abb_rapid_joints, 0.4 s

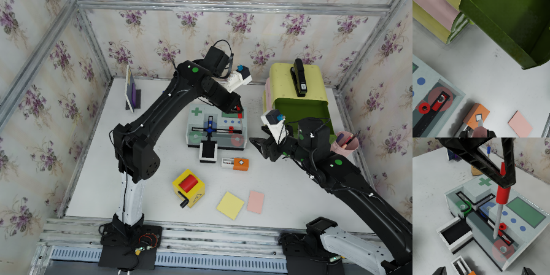R joints 28 57 47 -16 -17 -10, 273 -99 252, 62 66 -42, 74 -67 4, 55. L joints -33 117 126 -67 29 5, 362 -36 265, 11 -67 -73, -76 -53 37, 14. Camera -157 49 885, 54 2 -84, 5 -100 1
T_ROB_R: MoveAbsJ [28.2,56.9,46.8,-16.1,-16.6,-10.0], vmax, fine, tool0;
T_ROB_R: g_MoveTo 54.7;
T_ROB_L: MoveAbsJ [-33.4,117.4,126.3,-66.5,29.4,5.2], vmax, fine, tool0;
T_ROB_L: g_MoveTo 14.0;

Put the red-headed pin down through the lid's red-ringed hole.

T_ROB_R: MoveAbsJ [32.9,65.4,54.2,-39.5,-13.2,-17.6], vmax, fine, tool0;
T_ROB_R: g_MoveTo 55.4;
T_ROB_L: MoveAbsJ [-38.3,115.7,117.6,-54.9,3.3,0.7], vmax, fine, tool0;
T_ROB_L: g_MoveTo 0.0;
